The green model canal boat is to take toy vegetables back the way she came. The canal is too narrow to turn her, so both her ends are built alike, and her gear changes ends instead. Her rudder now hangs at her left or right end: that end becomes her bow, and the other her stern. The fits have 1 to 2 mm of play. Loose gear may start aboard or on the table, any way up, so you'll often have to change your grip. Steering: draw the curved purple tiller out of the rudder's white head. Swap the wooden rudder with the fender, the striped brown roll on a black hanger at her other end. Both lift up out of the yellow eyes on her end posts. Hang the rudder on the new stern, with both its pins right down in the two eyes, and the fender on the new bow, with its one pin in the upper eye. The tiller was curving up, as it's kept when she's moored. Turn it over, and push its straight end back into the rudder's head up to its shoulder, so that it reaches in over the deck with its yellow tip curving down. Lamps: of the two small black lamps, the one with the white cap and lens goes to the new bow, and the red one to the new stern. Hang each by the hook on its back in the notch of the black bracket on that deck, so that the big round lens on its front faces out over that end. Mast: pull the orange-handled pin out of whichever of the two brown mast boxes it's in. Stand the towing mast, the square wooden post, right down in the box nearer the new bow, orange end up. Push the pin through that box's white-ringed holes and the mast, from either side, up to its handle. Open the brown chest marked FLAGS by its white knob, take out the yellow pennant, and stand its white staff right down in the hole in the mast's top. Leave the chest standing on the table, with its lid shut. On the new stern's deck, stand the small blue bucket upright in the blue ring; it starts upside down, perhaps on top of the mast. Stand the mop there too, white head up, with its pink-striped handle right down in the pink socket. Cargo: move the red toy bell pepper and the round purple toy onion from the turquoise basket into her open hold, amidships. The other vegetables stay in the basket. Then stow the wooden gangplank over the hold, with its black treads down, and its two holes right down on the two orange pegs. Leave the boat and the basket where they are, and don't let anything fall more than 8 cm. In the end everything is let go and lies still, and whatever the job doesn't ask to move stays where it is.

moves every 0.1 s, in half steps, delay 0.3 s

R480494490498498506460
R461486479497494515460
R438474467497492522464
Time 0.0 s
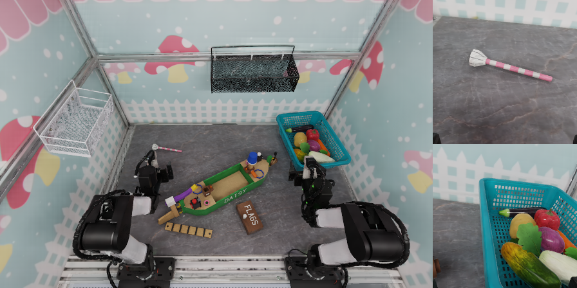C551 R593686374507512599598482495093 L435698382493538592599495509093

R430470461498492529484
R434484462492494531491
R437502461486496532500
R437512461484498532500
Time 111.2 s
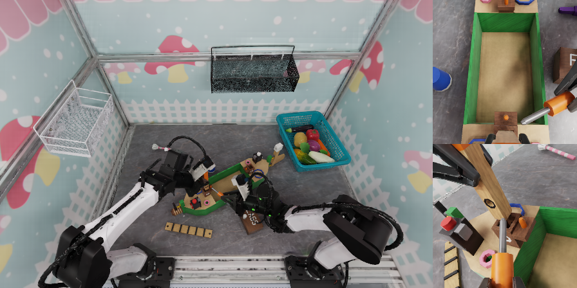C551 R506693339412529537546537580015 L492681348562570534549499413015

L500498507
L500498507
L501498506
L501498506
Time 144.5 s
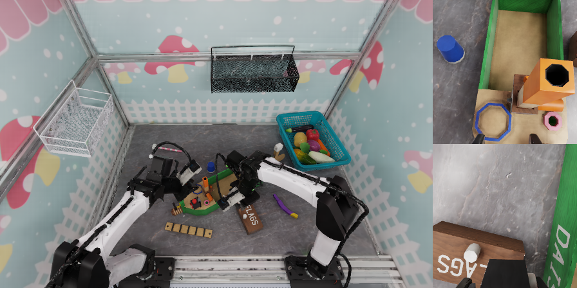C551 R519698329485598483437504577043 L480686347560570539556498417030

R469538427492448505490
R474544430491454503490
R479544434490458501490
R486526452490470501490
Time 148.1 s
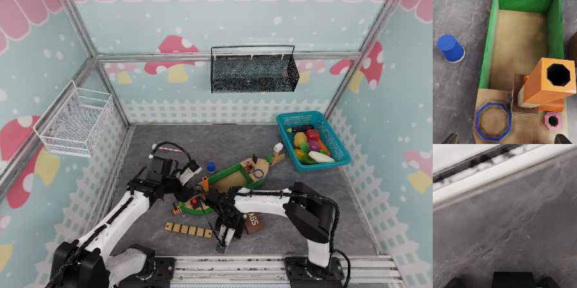C551 R510721308494597475407504535057 L480686347559571539557497418067

R504432534509504504500 L509480449479484503500
R504414538510504507500 L511474436471476505500
R520408554514510507500 L508472436466468504500
R538412566517518506500 L503476440465464506500
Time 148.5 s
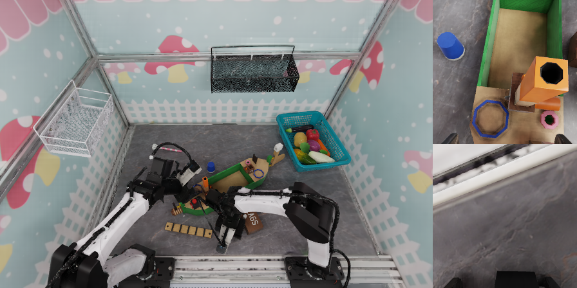C551 R510719308495597474407505535057 L481685344558572538559495420067

R543428562516520505500 L496488452467466507500
R547436567518522505500 L489496462471464508500
R551442569520524506500 L487496468476462508500
R559442574522526507500 L489494469480462509500
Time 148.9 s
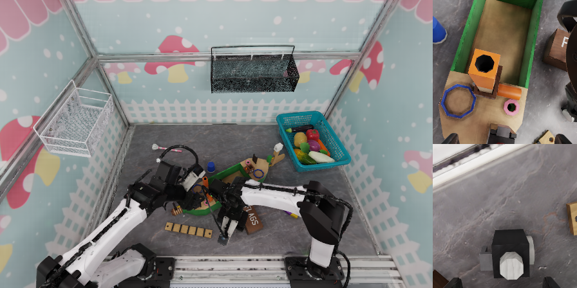C551 R512710314490597478409500541057 L484680335554577535567487427067

R547454557518520505500 L489490481486470507500
R549456556519520503500 L489492488490468508500
R553458558519522503500 L488496490490464508500
R558456561521524504500 L492496487492464509500
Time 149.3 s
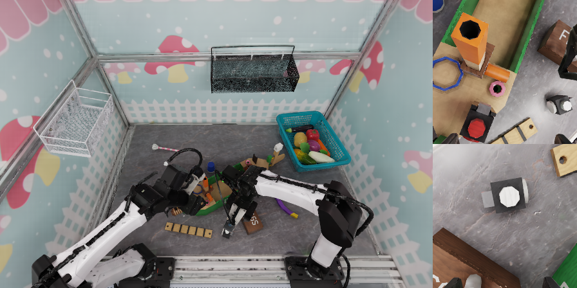C551 R519702323484598486415494552057 L485680330546582534577481439067

R567450570523528505500 L489496495492458509500
R567448570523528505500 L488498500493452510500
R555458555519522503500 L488502504495458511500
R555460555519522503500 L488506504497454512500
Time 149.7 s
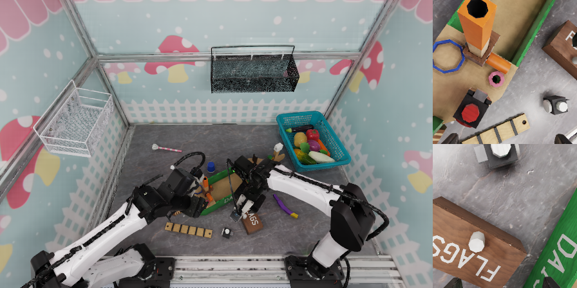C551 R526698331480598493421488560057 L485680327539584536585481451067

R555462555521524504500 L486506507497448512500
R557466559521524504500 L487504506498442513500
R556472560524524504500 L483504508500440514500
R546482554522520503500 L481504507500438514500
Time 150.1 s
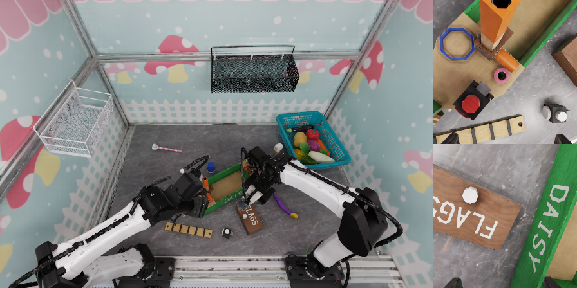C551 R533693339478597501430483569057 L485681327530587540593483469067

R539488549521518504500 L478506507501436517500
R530488548521516504500 L478506505501438517500
R527486546521514504500 L476506504502440518500
R517480540521510504500 L473504504502444518500
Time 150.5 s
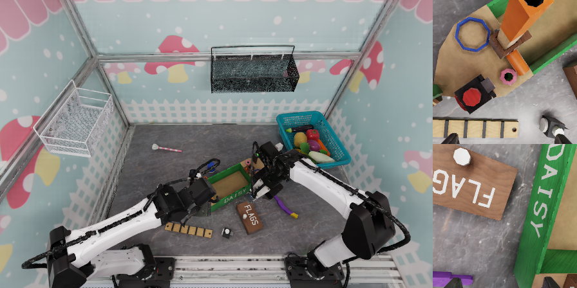C551 R541692344477597507438480576057 L486682327516588544599486494067

R513478532519506503500 L473502501504448519500
R509476527518504502500 L473502501504454519500
R510476525516504501500 L472502499504458519500
R511478524516506501500 L469502499503462521500
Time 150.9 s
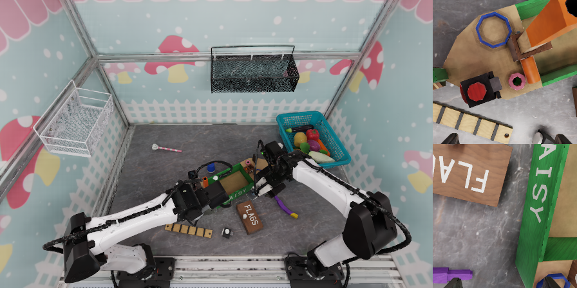C551 R544694347477597510442477578057 L487684328500589545597489520067

R511478524516506501500 L472500499501466520500
R509480520513504502500 L470504502501474520500
R506488513509504501500 L469506504501478520500
R503496507 L468510505501486520500
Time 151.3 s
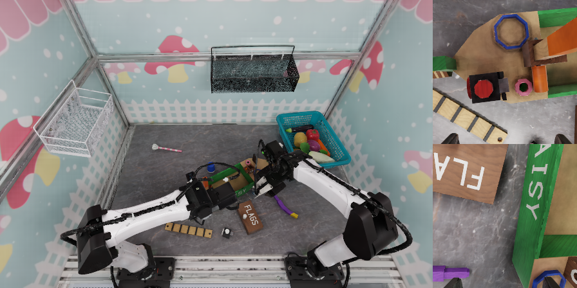C551 R545692349476596514442474578057 L486685328488589544591492542067

L467510507501492520500
L470510506502496518500
L470510506501498520500
L469508504500498519500
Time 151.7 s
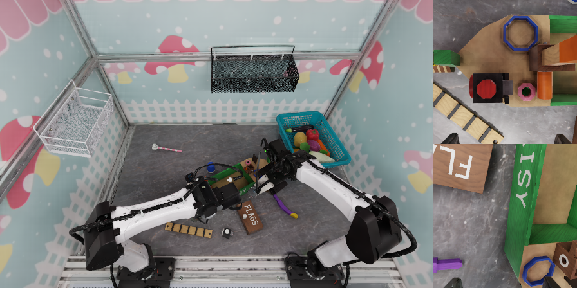C551 R545691350476595518443471577057 L486686329485589543587492548067

L472504503500498519500
L473504501500500519500
L473504501500500519500
L473504501500500519500
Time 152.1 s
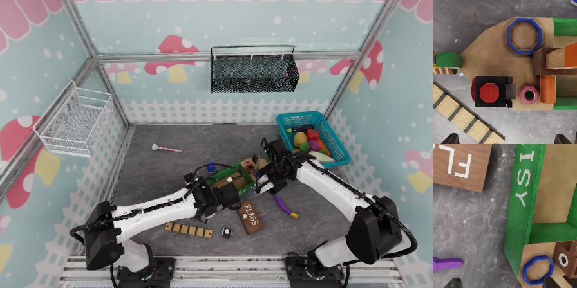C551 R545691350476595519443471577057 L485687329483589543587492549067

L476504501501500517500
L481504500498500513500
L485502497499500509500
L492500497
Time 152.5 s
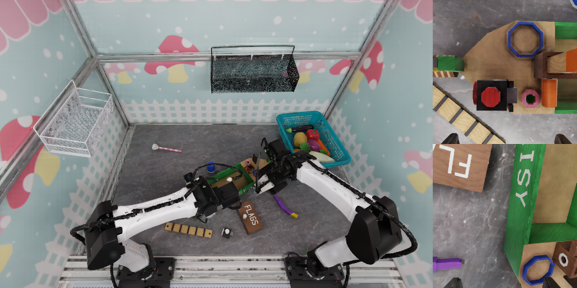C551 R545691350476595519443471577057 L485687330481588544587494550067

L497500498
hold
hold
hold
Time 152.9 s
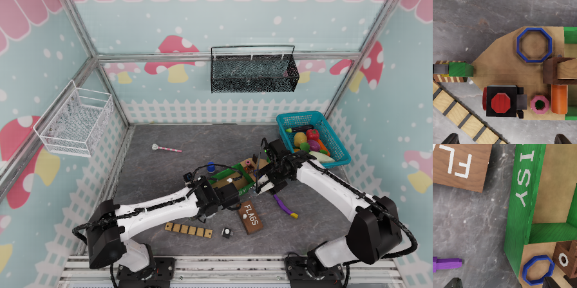C551 R545691350476595519443471577057 L482687330477587544587498550067

hold
L496520509502500497500
L492536516506500494500
L491538521507500493500
L504526524508502488500
L513514528509504487500
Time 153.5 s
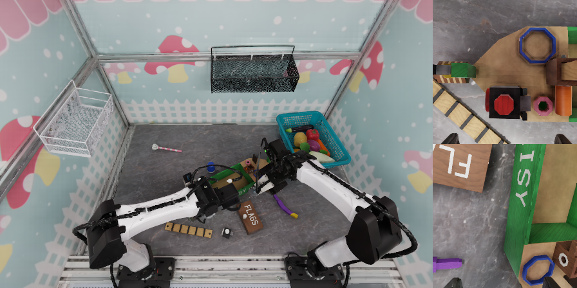C551 R545691350476595519443471577057 L480691330474587543586501551067

L512512525509504487500
L511506519508504488500
L511502517507504490500
L511500517507504490500
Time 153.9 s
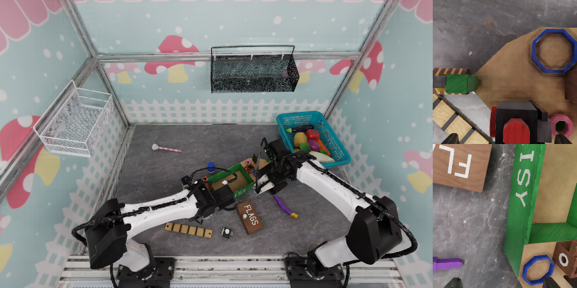C551 R545691350476595519444471577057 L479696332475587543586500551067

L508504517505504492500
L506506516505502492500
L508506517505502492500
L509500515505502492500
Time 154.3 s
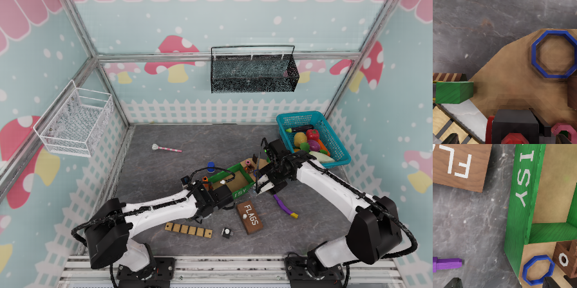C551 R545691350476595519444471577057 L478699333475587543586499550067

L510496511504502493500
L511494509504504493500
L510494507503504495500
L510494507503502495500
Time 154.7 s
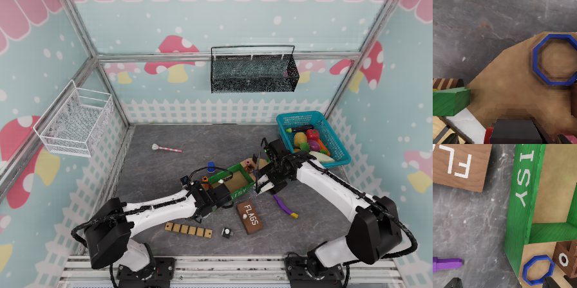C551 R545691350476595519444471577057 L478700335476587544586498551067

L508494505503502495500
L508494505503502495500
L507494504
L503496502
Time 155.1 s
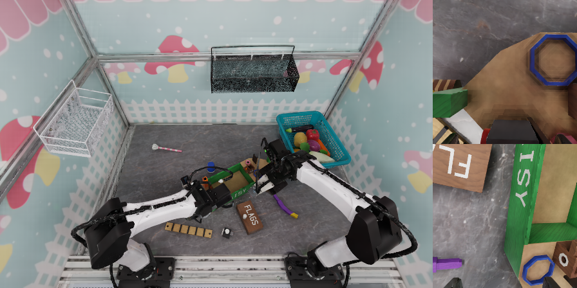C551 R545691350476595518444471577057 L478700335477586544587498550067

L502496501
hold
hold
L497500501500500500460
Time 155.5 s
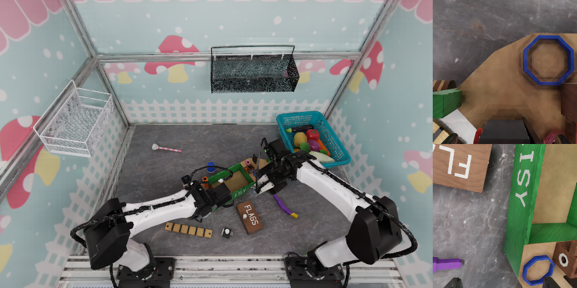C551 R545691350476595518444471577057 L479700335478586546587496549067

L498500499500500500460
L498500499500500500460
L498500499500500500460
L498500499500500500460
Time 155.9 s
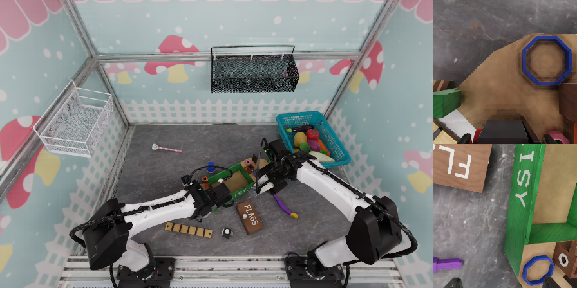C551 R545691350476595518444471577057 L479699336479586546587495549045

L498500499499500502460
hold
hold
hold
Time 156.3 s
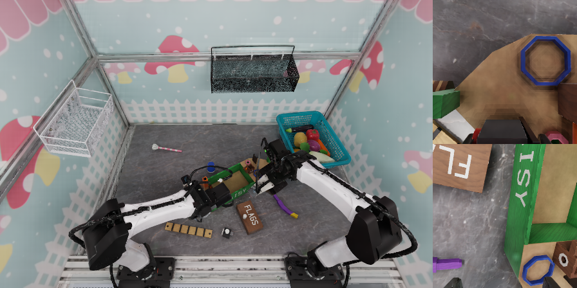C551 R545691350476595518444471577057 L479699336479586546587494549042

hold
R519500508500506500500 L500490500
R541502515500514500500 L500480500
R566502524500524500500 L500470500
R577500529500528500500 L498464499
R561500523500522500500 L500470500
R562500522500522500500 L498470499
R567502522500524500500 L497470498
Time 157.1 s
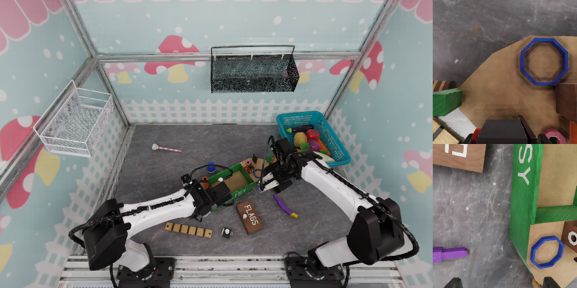C551 R553691353478595520451471582057 L479698336479586546587495549042

R568500523500526500500 L495468497
R568500523500524500500 L492468495
R555500519500520500500 L490468493
R546500518500516500500 L488466492
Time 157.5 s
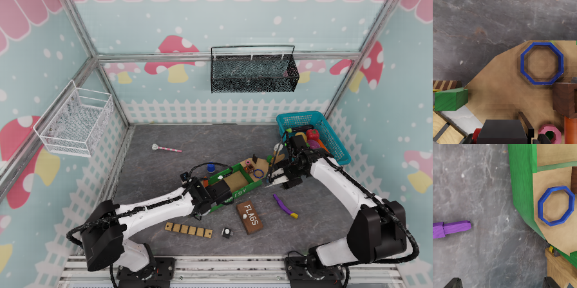C551 R566691358481595524467471590057 L479694335479586546587496549042

R534500517500512500500 L497460491501504498490
R528500516500510500500 L503458488501508498490
R516500515 L518460488500516500490
R507500514 L529466488500522500490
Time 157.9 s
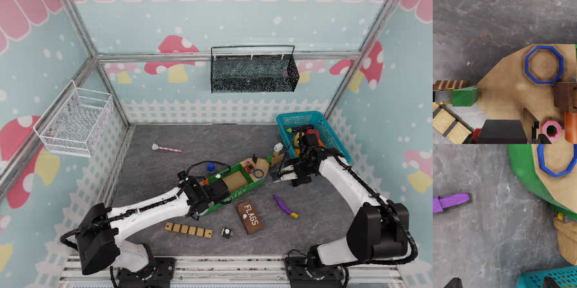C551 R574691360484595526476471593057 L477690334479586546587495549042

R501500513 L545470489500528500490
R501500513 L554472490500530500490
R501500513 L570476491499538502490
R500500512 L580482490498542503490
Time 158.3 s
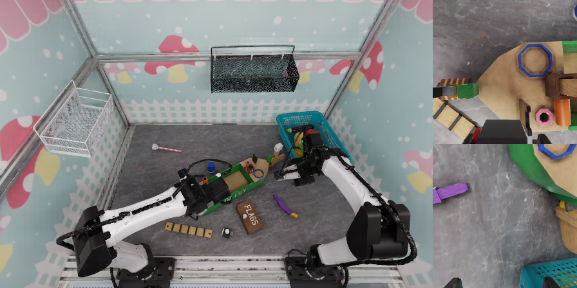C551 R577691360485595526479471593057 L480684333483586548591495542042

R499498509 L591494488498548503490
R499498504 L601500487497552501490
L583502490497540498490
L590506490498542496490
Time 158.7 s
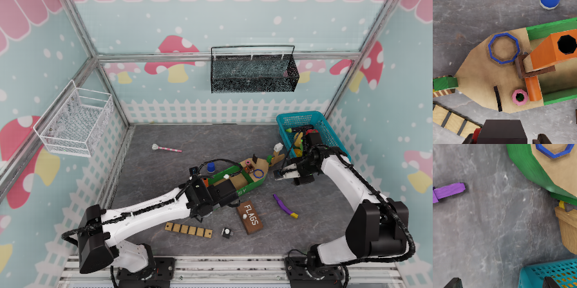C551 R577691361485595526479471594057 L489680331490586551597497523042

L599510488496544495490
L589510488497538493490
L597514487497542493490
L602516486498546492490
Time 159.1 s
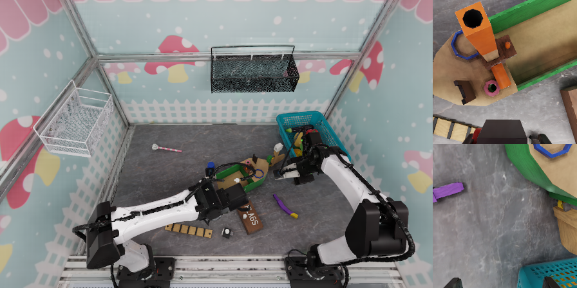C551 R577691361485595526479471593057 L498681330497586551600500506042

L594514487497540491490
L602516486497542491490
L610514485497546491490
L600510486498540489490
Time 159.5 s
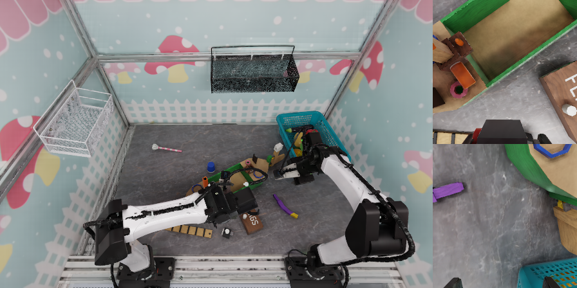C551 R577691361485595526479471593057 L508684328505586550599502486042

L605512482498544489490
L610512481498546489490
L602508483496540488490
L607512482496544488490
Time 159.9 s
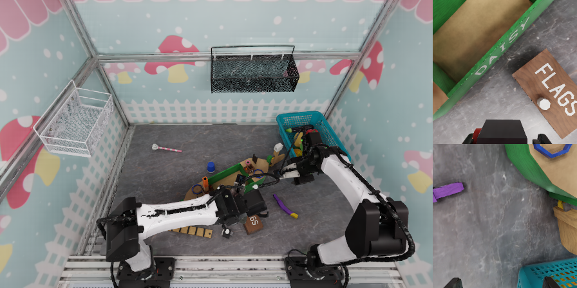C551 R577691361485595526479471593057 L518688326513587548595503468042

L610514481496548488490
L602510483499542487490
L607516479499544487490
L612518478497548486490
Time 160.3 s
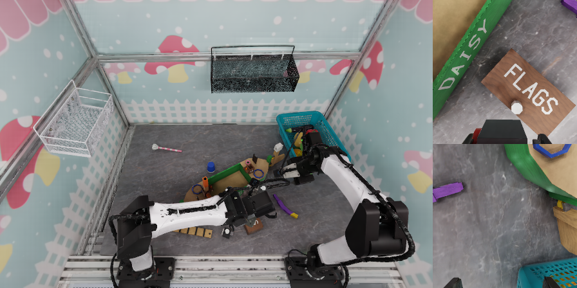C551 R577691362485595526479471593057 L530691325521588543586504449042

L607514479497542486490
L610520478497544486490
L611524477497548486490
L601518477498542484490
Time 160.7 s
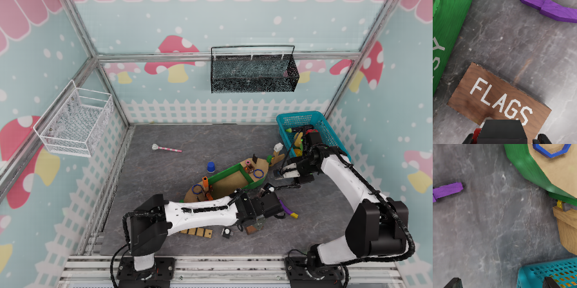C551 R577691362485595526479471593057 L540696323528589537575504434042

L602528476498542484490
L603532474496544483490
L594522477498536482490
L592528476496536483490
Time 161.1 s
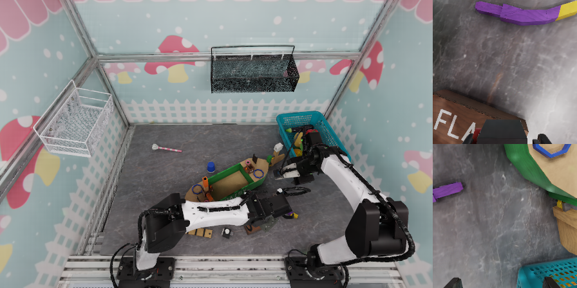C551 R577691362485595526479471593057 L549702322532589531562505422042

L589526477496534483490
L585516479498530482490
L575522480498526482490
L566520479496524483490
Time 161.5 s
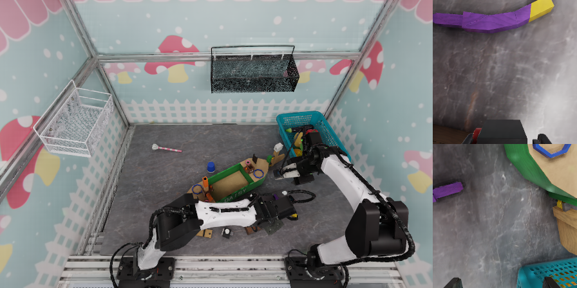C551 R577691362485595526479471593057 L557709320536590525550504413042

L568518480498522482490
L560516482498516482490
L554512483498512482490
L549508484496510483490
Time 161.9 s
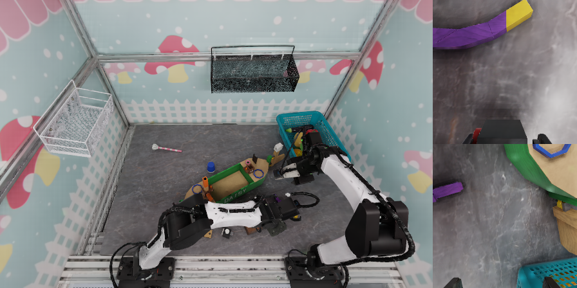C551 R577691362485595526479471593057 L561715319538590521542504409042

L543512485496508483490
L540512483495508485490
L537514484495508485490
L534518481494508487490
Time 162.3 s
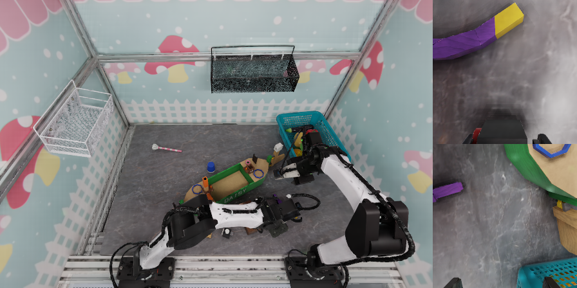C551 R577691362485595526479471593057 L563717319540589521540504408042

L531520482496508488490
L530516484495506490490
L530512484496506488490
L533506483496506488490
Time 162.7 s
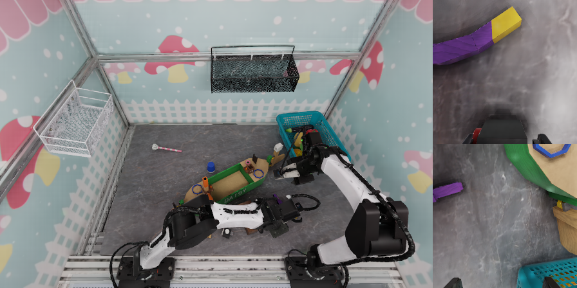C551 R577691362485595526479471593057 L564718319541589521539503408042

L533506483496506488490
L530506484496506488490
L527504484495506490490
L519502489495504492490
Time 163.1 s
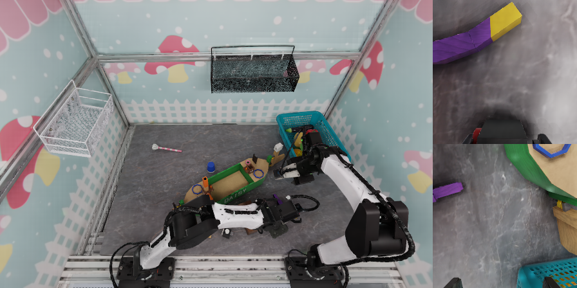C551 R577691362485595526479471593057 L564719319541589521539503408042

L510502495496502495490
L504502498
hold
hold
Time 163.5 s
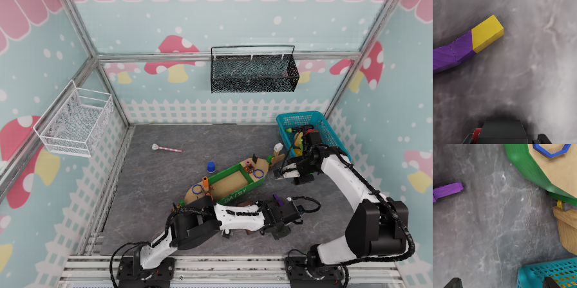C551 R577691362485595526479471593057 L568720317546587518537500407042

hold
hold
R500500500500500500510 L497500501502500501516
R500500500500500500510 L497500501502500501516
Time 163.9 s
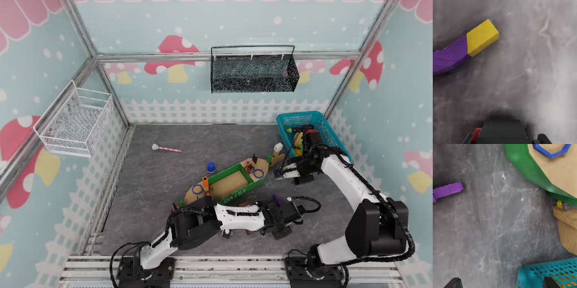C551 R577691362485595526479471593057 L568720317547587517536499407042

R500500500500500500505 L497500501502500501515
hold
hold
hold
hold
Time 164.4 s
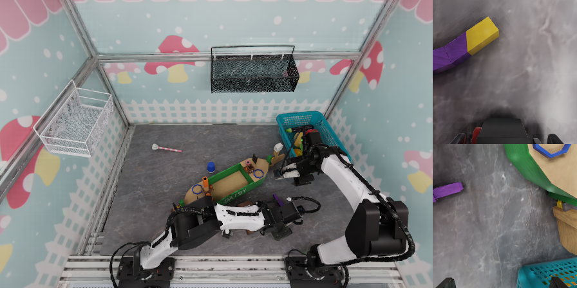C551 R577691362485595526479471593067 L568720317546587517536499407056

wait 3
L491482499
L482464495
L469446492
L465420492
L450406496502510494500
L436410499502520494500
L435434498499522497500
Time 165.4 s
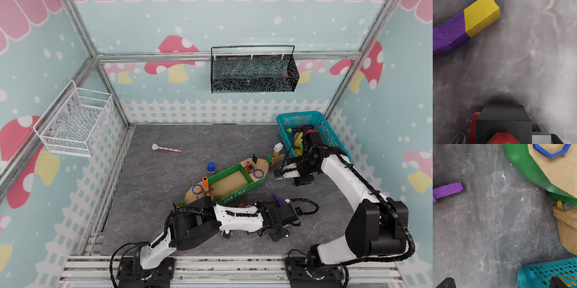C551 R577691362485595526479471593067 L564720316544588517536500407056

L430446502498526499500
L426454500500532500500
L436460496500530500500
R496506481496496499500 L434456495499532497500
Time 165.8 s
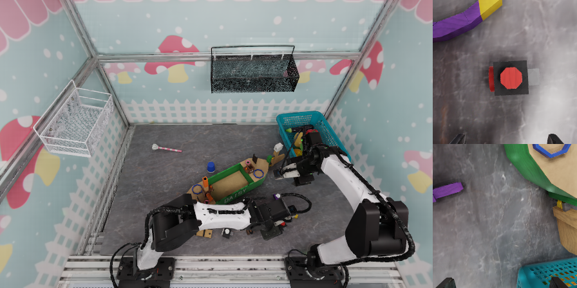C551 R577691362485595526479471593067 L555710315546588515530501405056

R491512458490494501500 L431458496499536497500
R491514456489494502500 L437464495498530499500
R489520429482492502500 L439466494498530499500
R483522408479488503500 L443472489497532498500
